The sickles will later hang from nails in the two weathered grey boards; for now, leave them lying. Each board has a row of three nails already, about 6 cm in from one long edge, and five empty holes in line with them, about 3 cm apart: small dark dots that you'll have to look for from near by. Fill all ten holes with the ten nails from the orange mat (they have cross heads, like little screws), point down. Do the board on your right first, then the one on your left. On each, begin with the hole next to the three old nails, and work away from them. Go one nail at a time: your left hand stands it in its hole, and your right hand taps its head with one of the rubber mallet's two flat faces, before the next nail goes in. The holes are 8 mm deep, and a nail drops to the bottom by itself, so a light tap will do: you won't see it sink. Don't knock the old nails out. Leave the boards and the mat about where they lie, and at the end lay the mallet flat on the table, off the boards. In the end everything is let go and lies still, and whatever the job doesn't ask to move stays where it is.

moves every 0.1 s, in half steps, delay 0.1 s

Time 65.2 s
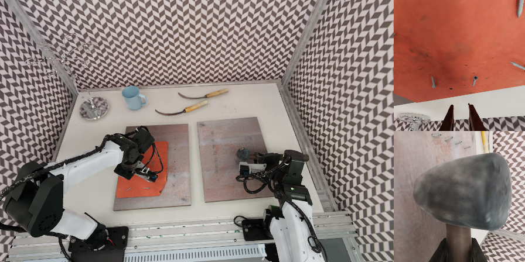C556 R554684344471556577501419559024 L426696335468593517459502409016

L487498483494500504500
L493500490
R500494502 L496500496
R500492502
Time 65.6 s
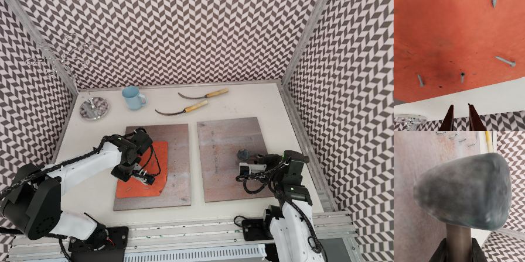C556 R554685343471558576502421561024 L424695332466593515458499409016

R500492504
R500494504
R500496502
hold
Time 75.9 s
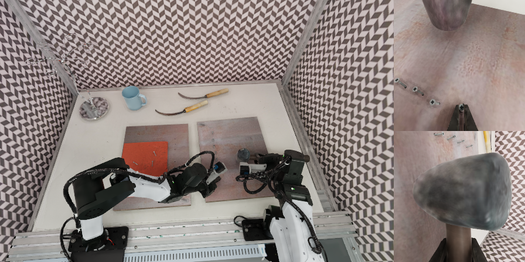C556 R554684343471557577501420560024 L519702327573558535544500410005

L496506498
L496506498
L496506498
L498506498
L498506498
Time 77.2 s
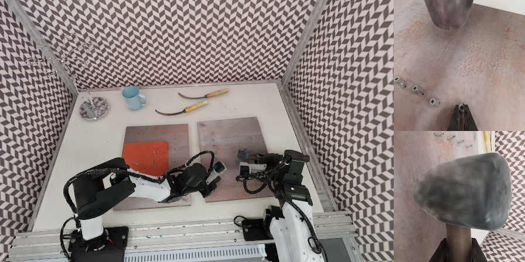C556 R554684343471557577501420560024 L519702327573558535544499410007

L498502500500500502509
hold
L504492502
L504492502
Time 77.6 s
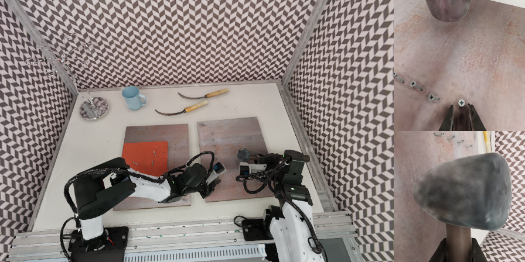C556 R554684343471557577501420560024 L518704327572560535545499410016

L504492502
L504492502
L492470500
L480448495500498498500
L454436497492490508500
L430430504481484517500
R472500494498488500490 L409448515468472528500
R445502489498474500490 L394472524458466538500
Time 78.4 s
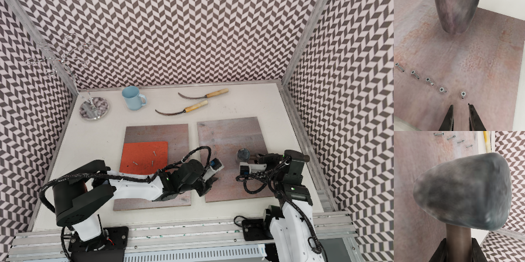C556 R554684343471557577500420560024 L512692328568564535549495413016

R407502475498458500490 L385490522449460545500
R388504464498448500490 L373500515443458549500
R396504460498452500490 L363506508437454551500
R416504463498460500490 L356506504433452548500
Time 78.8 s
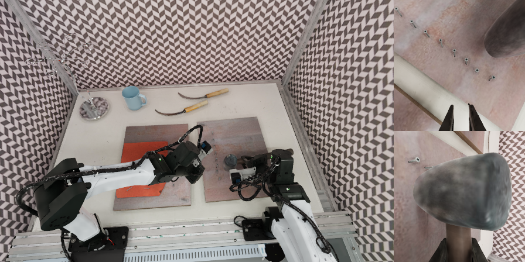C556 R535684338449557564483420558024 L497689335547582531568488428016

R457530476484480497490 L354510500429448546500
R487554487472496492490 L354518494427448546500
R505574488463504490490 L358532488423448546500
R509576484461506488490 L359534482421448546500
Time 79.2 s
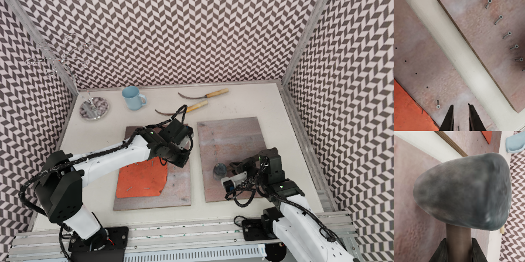C556 R530692334445566551475429565024 L479688343525596515588485454016

R507548488476504493490 L363532480422446542500
R509536486482504493490 L367528479422446538500
R511488491510504499490 L379524475426450534500
R508442500534504504490 L389520472428454530500
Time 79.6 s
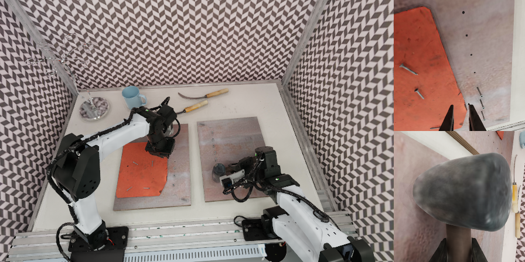C556 R529693335444568548476432569024 L460694348508599488599490486016

R537442514534518502490 L416512465441464525500
R565464526524532499490 L436502460451472519500
R607510530500552496490 L462492456463484514500
R628530531490562495490 L478486459473492511500
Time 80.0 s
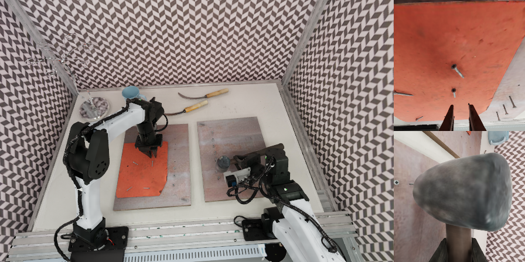C556 R537681341451554568486418555024 L449698349504595470600497504016

R613530520488552495490 L488486461480496507500
R586530509490540497490 L488488465482498507500
R544528498490520497490 L490488467484498505500
R518524493492510498490 L490490467484498505500
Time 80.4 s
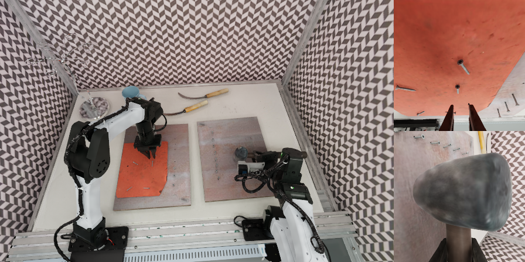C556 R553682345470555578500419558024 L449697348503595468600498505016

R507524490492504498490 L490490471486498505500
R506522492492504498490 L491492477488498505500
R507522490492504500490 L495496484492498504500
R507522490492504500490 L496498492
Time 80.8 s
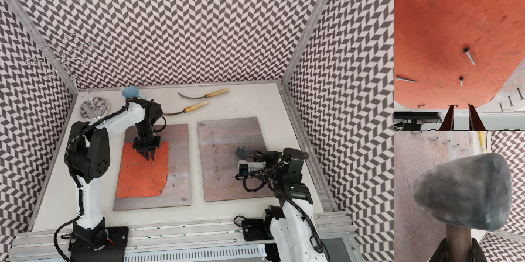C556 R553682345470556578500419558024 L448696345502593463600500506016

R504522492494502500490 L498500496
R504520492494502500490
R502514494
R502506498
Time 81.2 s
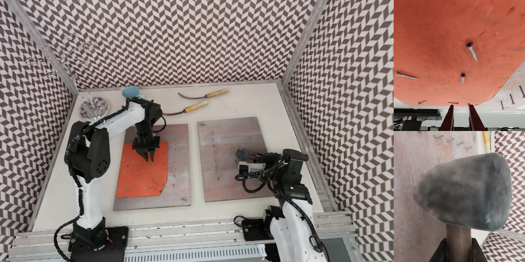C556 R553684344471558576501421561024 L448696344502592462600501507016

hold
hold
hold
hold
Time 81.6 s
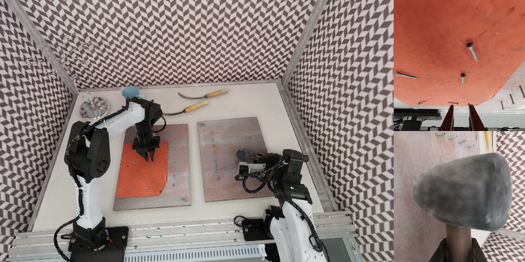C556 R554685344471558576501421561024 L448696344502592462600501507016

hold
L502516506
L501530510
L501542514
L501548516
L501540514
L501530514
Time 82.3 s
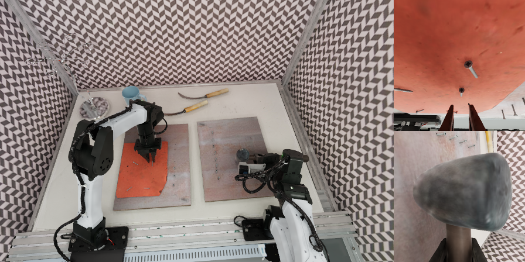C556 R554685344471558576501421561024 L448702346501592461600501507016

L499522510
L498518508
L498514506
L498510504
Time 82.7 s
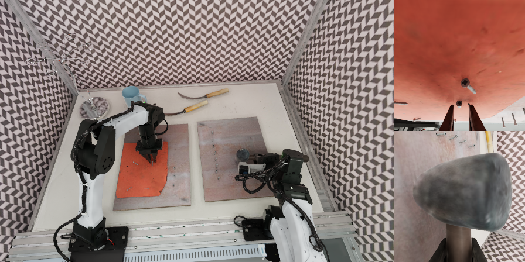C556 R554685344471558576501421561024 L449704347502592462600501507016

L496508504
L496506502
L496506502
L496506502
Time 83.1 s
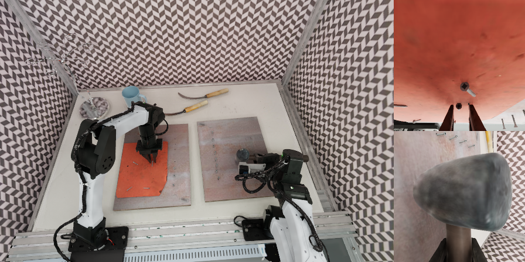C556 R554685344471558576501421561024 L449704347502592462600501507016

L498504502
hold
hold
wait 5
R481492515 L498502502500500500484
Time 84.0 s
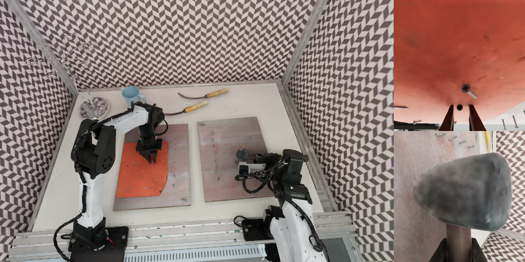C556 R553685344471558576501421561024 L449704347502592462600500506016

R464486532500496500490 L498502502500500500484
R433472560500496500490
R421450590504498502490
R405428615514502503490 L503480514508504498500
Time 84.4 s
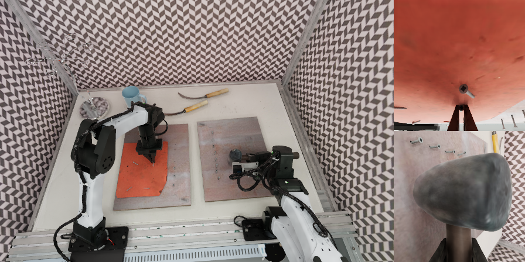C556 R542688347463564567494426567024 L449704347503592462600499507005

R401416629522508505490 L507458526516508495496
R387428620522508507490 L518434533539518486496
R378442609519506511490 L530410538561528477496
R381464592517506511490 L540396530580534468496
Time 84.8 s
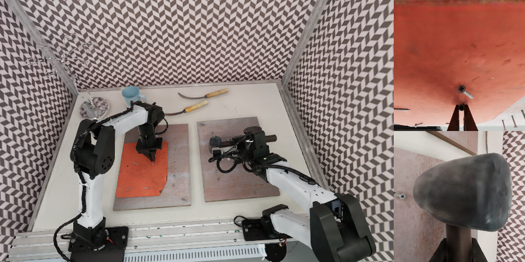C556 R522684362458563565490425566024 L449702349504595470600496501005

R386478576515504511490 L548392531592538465496
R413480557516506509490 L554410533596540465496
R433474548516508509490 L556424539596540465496
R464464538516512509490 L558430543598538465496
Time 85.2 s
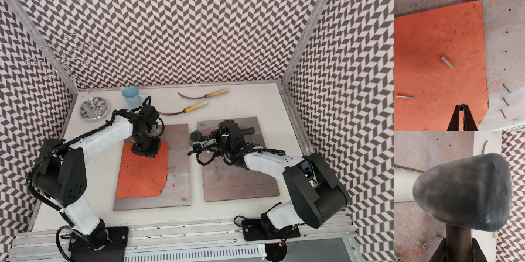C556 R506688368454562564489425565024 L452692347515599506597486479005

R482458533514512507490 L561424547602536464496
R492460528514512507490 L562420545606534462496
R495464526512510505490 L564416546606532462496
R495466524510510505490 L560420541600528463496
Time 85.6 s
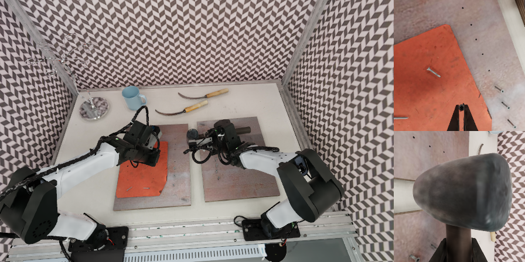C556 R504686370454560565491423564024 L456692345531587539589487457005

R495468522510508503490 L558420541596524463496
R495472518508508502490 L558430535584520465496
R497482510506504502490 L557436527576518466496
R500492504 L567452520560518469496
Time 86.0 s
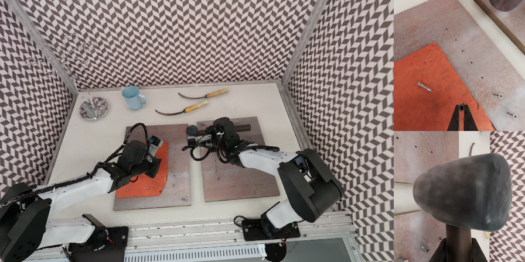C556 R504683373455557569494421561024 L459696344543570557583494445005

L571472514545518474496
L565482512531516480496
L555482511525514483496
L540472508519510485496
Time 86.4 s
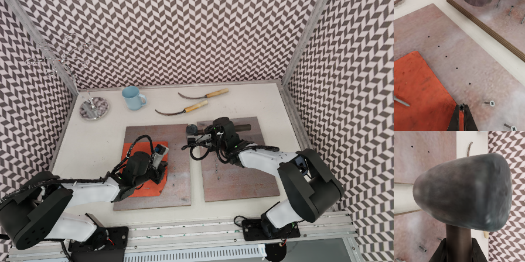C556 R504683373456557570494421561024 L465701344550562561579497438005

L530466508515508487496
L522466503513506489496
L522466505511506491496
L520468505511504491496
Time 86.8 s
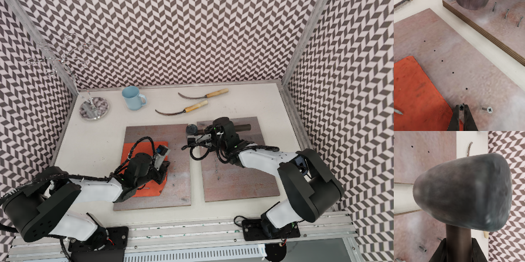C556 R504683373456557570494421561024 L466701344551560562578497438005

L520468505511504491496
L520468505511504491496
L516470507511502491496
L512474507508502492496
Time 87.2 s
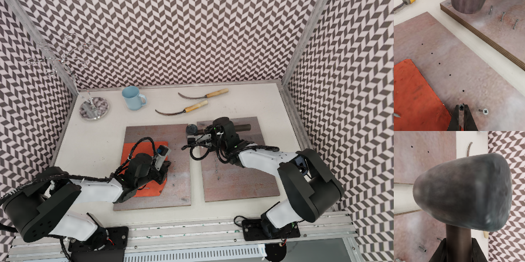C556 R504683373456557570494421561024 L468699344553557562577497437005

L508480506506502494496
L504486504
L502492502
hold
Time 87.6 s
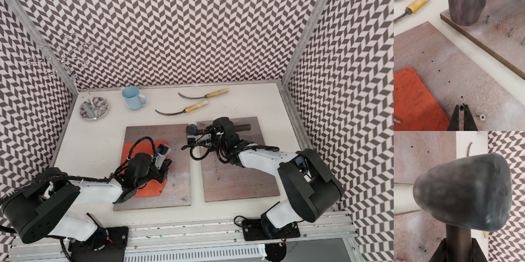C556 R504683373456557570494421561024 L469697345555554564577497436005

hold
hold
hold
hold
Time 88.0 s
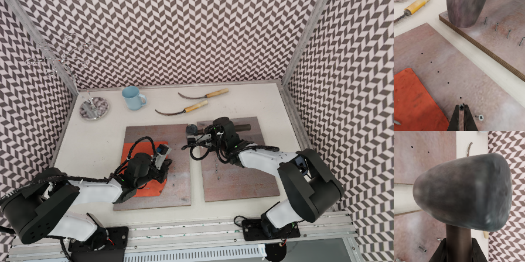C556 R504683373456557569494421561024 L469697345555554563576497436005

hold
L506504506494496498496
L511510515490492495496
L515514519488492495496
L515524521488494499496
L507524512490496501496
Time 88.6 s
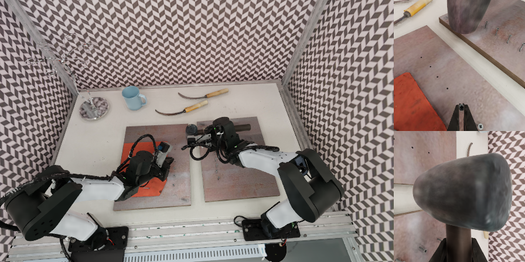C556 R504683373455557569494421561024 L471697347556554563577494437005

L506520508492496502496
L502514502494496502496
L502514502494496502496
L498514502494496502496
